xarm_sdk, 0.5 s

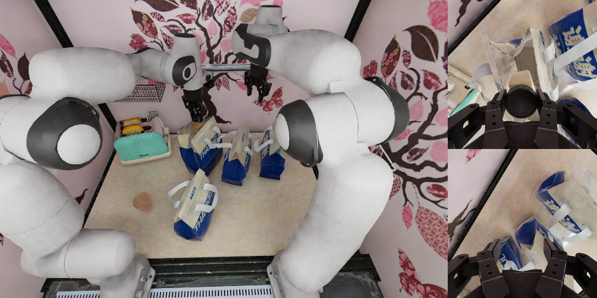R 604 -201 370, -2 5 -100, -82 -58 -1, 58. L 546 57 311, -3 0 -100, -67 -74 2, 39. Camera -133 -54 881, 65 -1 -76, -2 -100 -1
right.set_servo_cartesian([604.4, -201.3, 369.9, -179.4, 2.9, -54.6])
right.set_gripper_position(579)
left.set_servo_cartesian([545.6, 57.1, 311.0, 179.0, 1.4, -42.1])
left.set_gripper_position(390)

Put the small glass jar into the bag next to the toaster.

right.set_gripper_position(576)
left.set_servo_cartesian([544.9, 58.1, 303.6, 180.0, 0.3, -42.5])
left.set_gripper_position(0)
